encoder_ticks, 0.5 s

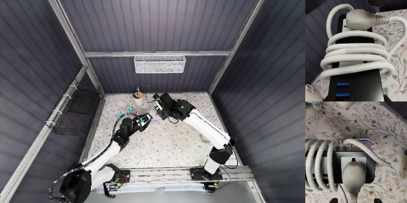R joints 48 101 114 -69 19 3, 328 -21 304, 59 19 -78, 56 -80 23, 37. L joints -29 66 35 18 15 30, 314 82 232, 70 -68 -22, -70 -58 -43, 49. Camera -86 49 912, 63 -1 -78, -2 -100 -1
2594,3201,3350,1268,2261,2077,37,1721,2798,2443,2252,2215,2385,49

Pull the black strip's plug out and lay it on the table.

2596,3199,3321,1307,2269,2070,38,1720,2797,2443,2248,2214,2385,38
